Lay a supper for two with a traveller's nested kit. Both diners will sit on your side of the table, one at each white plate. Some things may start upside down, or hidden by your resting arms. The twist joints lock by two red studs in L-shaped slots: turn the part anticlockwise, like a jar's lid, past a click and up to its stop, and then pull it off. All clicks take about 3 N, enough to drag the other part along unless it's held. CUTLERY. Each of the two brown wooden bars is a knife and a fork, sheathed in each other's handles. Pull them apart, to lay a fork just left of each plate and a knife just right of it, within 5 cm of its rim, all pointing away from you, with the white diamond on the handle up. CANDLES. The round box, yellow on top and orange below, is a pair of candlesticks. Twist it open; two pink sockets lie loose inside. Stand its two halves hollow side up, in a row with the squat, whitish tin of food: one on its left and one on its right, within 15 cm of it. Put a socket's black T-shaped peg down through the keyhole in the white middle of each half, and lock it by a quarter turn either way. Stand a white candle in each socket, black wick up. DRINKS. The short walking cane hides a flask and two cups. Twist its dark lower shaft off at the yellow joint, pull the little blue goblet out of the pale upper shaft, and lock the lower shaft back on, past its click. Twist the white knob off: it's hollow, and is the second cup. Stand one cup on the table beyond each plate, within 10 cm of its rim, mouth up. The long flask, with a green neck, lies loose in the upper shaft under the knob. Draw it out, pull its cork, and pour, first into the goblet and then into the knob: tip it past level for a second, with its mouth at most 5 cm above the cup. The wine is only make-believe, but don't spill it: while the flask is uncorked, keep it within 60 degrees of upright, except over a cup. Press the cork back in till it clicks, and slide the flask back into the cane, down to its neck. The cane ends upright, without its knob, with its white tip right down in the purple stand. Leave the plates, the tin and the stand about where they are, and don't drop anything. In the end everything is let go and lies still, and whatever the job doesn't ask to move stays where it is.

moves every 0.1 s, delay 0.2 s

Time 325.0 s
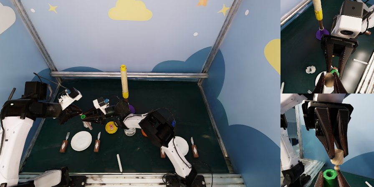C550 R435653341412474459459497591022 L436646345559568543557503418018

R498505506498502498490 L506502499500504498490
R498505505 L506502499500503498490
R498504505 L505502499500503498490
R498504504 L504501499500503498490
R498503502 L503499500
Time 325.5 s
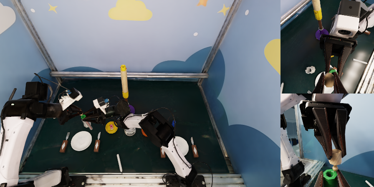C550 R435654342412475460459498591022 L436647345559568542556502417018

R499502501 L502499500
hold
hold
hold
